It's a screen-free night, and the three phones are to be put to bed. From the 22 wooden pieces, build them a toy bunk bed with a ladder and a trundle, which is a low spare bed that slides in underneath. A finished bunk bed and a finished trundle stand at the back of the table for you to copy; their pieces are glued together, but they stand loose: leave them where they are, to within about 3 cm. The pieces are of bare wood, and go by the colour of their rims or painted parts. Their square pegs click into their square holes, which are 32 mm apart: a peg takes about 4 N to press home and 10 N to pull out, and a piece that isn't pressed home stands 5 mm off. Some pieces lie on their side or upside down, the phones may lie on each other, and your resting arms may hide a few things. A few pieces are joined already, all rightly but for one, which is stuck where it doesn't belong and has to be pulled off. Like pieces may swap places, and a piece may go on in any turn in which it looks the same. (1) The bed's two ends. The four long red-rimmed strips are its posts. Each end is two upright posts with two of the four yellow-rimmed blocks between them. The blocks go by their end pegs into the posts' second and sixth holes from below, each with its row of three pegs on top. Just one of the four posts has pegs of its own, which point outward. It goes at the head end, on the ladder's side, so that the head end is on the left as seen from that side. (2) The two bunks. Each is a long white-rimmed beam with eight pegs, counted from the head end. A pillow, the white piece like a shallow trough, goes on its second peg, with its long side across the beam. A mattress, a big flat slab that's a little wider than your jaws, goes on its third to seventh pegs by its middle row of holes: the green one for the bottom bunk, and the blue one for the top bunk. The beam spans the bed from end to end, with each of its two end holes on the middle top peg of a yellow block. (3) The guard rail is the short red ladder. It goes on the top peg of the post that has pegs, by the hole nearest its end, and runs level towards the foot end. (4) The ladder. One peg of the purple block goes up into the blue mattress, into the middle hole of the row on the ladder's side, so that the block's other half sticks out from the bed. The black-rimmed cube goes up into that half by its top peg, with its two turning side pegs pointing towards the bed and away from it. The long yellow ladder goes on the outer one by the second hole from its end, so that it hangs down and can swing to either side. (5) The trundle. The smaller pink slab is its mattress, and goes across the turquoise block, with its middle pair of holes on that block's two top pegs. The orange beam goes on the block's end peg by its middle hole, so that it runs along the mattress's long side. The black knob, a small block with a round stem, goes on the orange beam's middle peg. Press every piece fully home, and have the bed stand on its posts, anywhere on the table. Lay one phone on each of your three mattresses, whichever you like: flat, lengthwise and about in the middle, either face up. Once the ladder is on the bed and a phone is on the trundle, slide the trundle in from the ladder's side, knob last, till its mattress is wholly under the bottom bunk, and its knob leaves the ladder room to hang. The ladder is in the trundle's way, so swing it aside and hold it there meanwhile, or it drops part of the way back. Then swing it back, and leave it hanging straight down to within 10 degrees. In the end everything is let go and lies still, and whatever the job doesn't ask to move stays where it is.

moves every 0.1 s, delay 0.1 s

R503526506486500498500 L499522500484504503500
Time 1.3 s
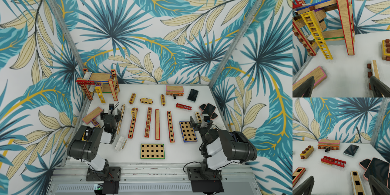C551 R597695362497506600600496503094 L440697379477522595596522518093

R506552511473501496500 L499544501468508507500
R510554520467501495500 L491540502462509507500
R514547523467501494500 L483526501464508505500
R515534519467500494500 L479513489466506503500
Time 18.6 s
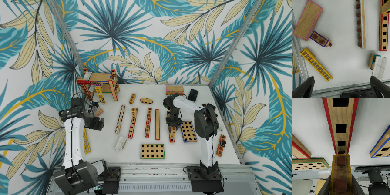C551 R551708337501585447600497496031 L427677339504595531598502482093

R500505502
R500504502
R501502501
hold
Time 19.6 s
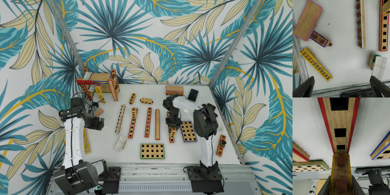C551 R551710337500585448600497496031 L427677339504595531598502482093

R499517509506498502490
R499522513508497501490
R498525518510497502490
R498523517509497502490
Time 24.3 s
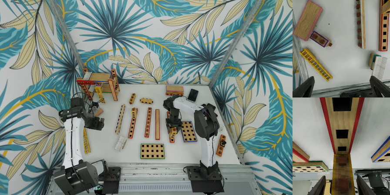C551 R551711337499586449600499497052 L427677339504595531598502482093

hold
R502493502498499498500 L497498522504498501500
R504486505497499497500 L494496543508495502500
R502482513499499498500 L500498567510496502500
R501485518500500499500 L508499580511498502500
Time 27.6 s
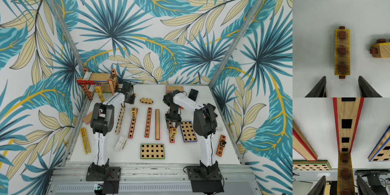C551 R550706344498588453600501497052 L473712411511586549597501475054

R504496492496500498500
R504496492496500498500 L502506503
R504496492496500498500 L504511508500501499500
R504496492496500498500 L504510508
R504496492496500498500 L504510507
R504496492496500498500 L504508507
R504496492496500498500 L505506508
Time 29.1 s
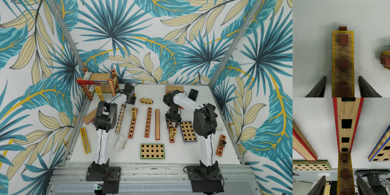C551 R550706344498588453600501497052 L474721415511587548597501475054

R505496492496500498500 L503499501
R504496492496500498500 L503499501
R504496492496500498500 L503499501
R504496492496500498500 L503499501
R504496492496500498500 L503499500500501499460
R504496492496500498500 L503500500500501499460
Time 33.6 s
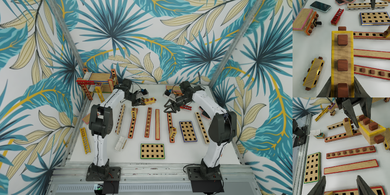C551 R535679369420559496513525596052 L504688388578562508504507400031

R471468551539492519500 L501482483501505494490
R469470547535494516500 L500483485500503495490
R465479534528494514500 L500483486500503495490
R462486521523494512500 L500483487500502495490
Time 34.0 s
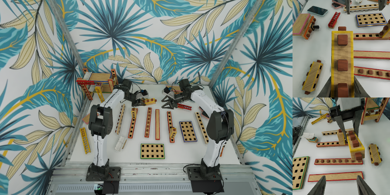C551 R532678377416554502509510599052 L504688387580560506502507400031

R466485515520494511500 L500484489500502496490
R474485514517496510500 L499490493
R483481519517498510500 L499498497
R486480521516498510500 L499503499
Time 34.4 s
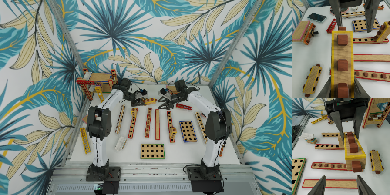C551 R526680376415553500505507600052 L505683384582557505500508400031

R486481520516498510500 L499504500
R486481519516498510500 L499504501
R487481519516498509500 L499504501
R488484518515498508500 L499504501
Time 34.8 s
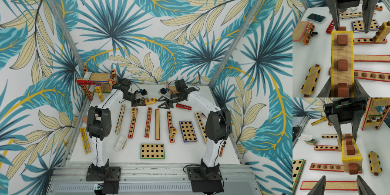C551 R525678377413550501504504600052 L505683384582557504500508400031

R490486516513499506500 L499503501
R492489515512499505500 L499503501
R494491513511500504500 L499503501
R496492512509500503500 L500503501
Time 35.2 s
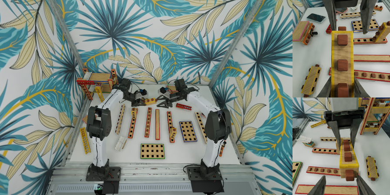C551 R524677379412547503503499600052 L505683384582557504500508400031

R498493509507500502500 L500503501
R499496506505500501500 L499503501
R499497504504500500500 L500503501
R500498503 L500503501
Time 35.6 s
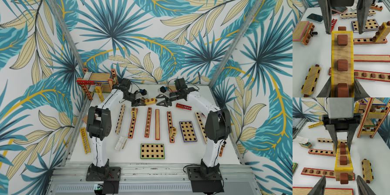C551 R523675381411545505503494600052 L505683384582557504500508400031

R500499502 L500503501
L500503501
L500503501
R493501504502501500500 L500502501
R487502508503502501500 L500502501
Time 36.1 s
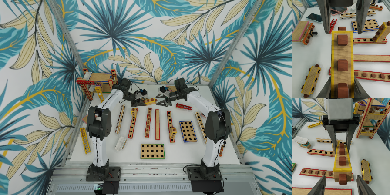C551 R523675381411545505503493600052 L505683384582557504500508400031

R487502508502502501500 L500502501
R487505507
R490507506500503500500
R490507505500503499500
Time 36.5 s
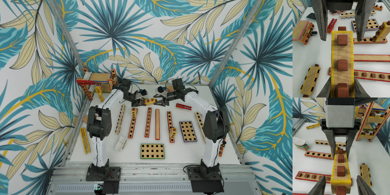C551 R518676382410543506502490600052 L505684384582557504500507400031

R491508503
R493510501498502499500
R495512500497502499500
R495514499496502498500
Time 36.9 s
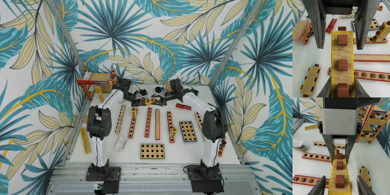C551 R514676383410542506502489599052 L505684384582557504500507400031

R495514498496502498500
R496513498496502498500
R499511499497502498500
R502510501497502498500
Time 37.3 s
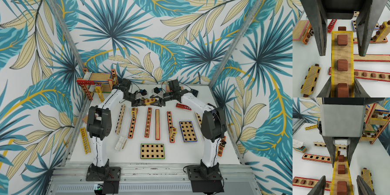C551 R512677382410542505501490599052 L505684384582557504500508400031

R503510501497502498500
R503509501497502498500
R503508501497502498500
R503507500498502498500
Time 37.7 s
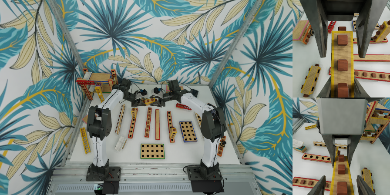C551 R512678382410543506501490599052 L505684384582557504500508400031

R503506500498502499460
R502505500498501499460
R501500501500501500465
R501499500499500500470
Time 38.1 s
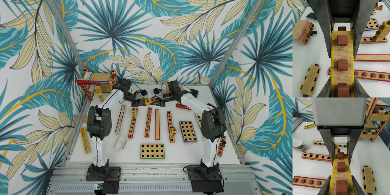C551 R513680382410544506503492600031 L505684384582557504500508400031

R501499500499500500470
R501499500499500500470
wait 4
L499499501500500500523
L500499501500500500523
L500499501500500500521
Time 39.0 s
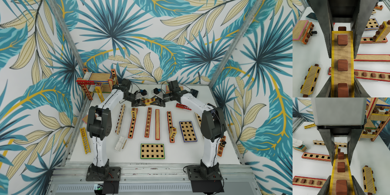C551 R513681382411545505503494600031 L505684384582557504500508400052

R499496501
R498494503504500502490
R498494503504500502490
R498494503504500502490
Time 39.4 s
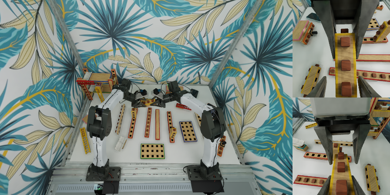C551 R513681382411545505503495600031 L505684384582557504500508400053

R499495502503500501490
R500496501
R500497500 L499500498
R500497500
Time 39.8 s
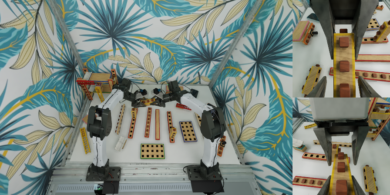C551 R513680382411544506503493600031 L505684384582557504500508400053

R500497499
R501498499
R501498499
R501498499
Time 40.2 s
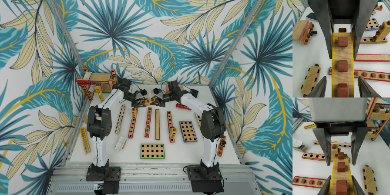C551 R513680382411544506503493600031 L505684384582557504500507400053

R500498499
R500498499
R500498499
R501498499
hold
R507503500489508494490
R512507500476517487490
R515503501473521485490
R515497502475522485490
R517502499475522485490 L488494504501499501500
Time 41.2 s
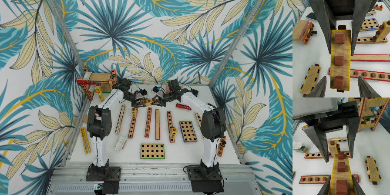C551 R516681383417555510518510598031 L505684384582557504500507400053

R519507496474523484490 L475488508501498503500
R521512494473525483490 L471487515505492507500
R523515493473526482490 L474492518507486510500
R525517491474528481490 L502510512506481512500
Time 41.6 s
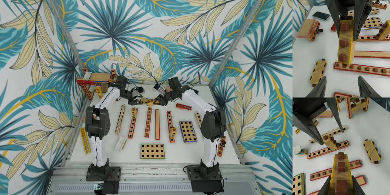C551 R522682383428569513542527587031 L497681389579560511506510401053

R526519489474528480490 L526516510507478513500
R527521487475529479490 L551513503511475508500
R529520486476529478490 L565508500514472502500
R531522484476530477490 L563498492517468493500
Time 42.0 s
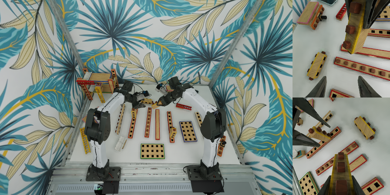C551 R529685380445583513568535565031 L509692383567570524521513403053

R534524483477530476490 L559483493520465485500
R537525482478530475490 L550473487520464476500
R539527480478530473490 L545466483519465469500
R538526481481529473490 L534468473516469463500
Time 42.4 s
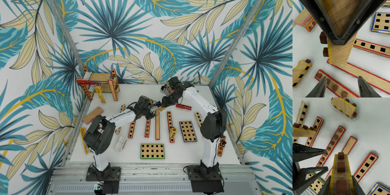C551 R539687376466593510589528537031 L526698370563562547545520413053

R537525481482528473490 L527471466514473460500
R534522482485525476490 L512488464510477462500
R530519485488521478490 L502502465506480465500
R524518490492517482490 L491510468503485475500
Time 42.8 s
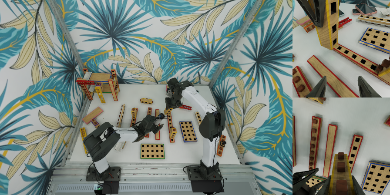C551 R547690373486599505598514511031 L531704353566544560564509423053

R518518494494513485490 L485517468500489484500
R512523498496509488490 L490501481502492488500
R508528499496506490490 L497488494504494489500
R507537493493504491490 L502482504505495490500
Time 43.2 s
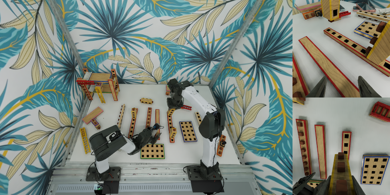C551 R551691373494600505600506500031 L526712344566541563569502427053

R507542487491502491490 L501486504504496492500
R506536488491501492490 L500490502503497495500
R504526492493500493490 L499493501502497496500
R502518496496500494490 L499495500502498497500
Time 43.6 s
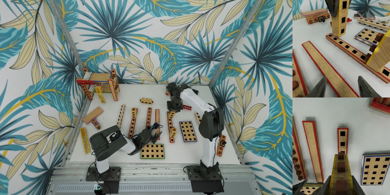C551 R552698370497600501600503498031 L527709345566537566570500429053

R502516495496500494490 L500497499
R503516495495500494490 L501498499
R504516494495500494490
R504515494495500495490
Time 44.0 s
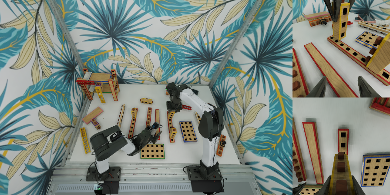C551 R552699371498600501600502498031 L527708345566534567571500430053

R504510494496500496490
R503504495497500498490
R502500497
R501500498
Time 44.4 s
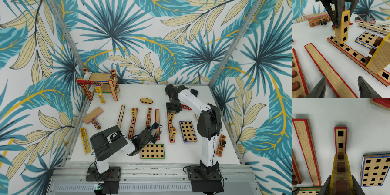C551 R553702369501600497600498498031 L527708345566534567571500430053

hold
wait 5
R498502501
R497504502499500500490
R498504502
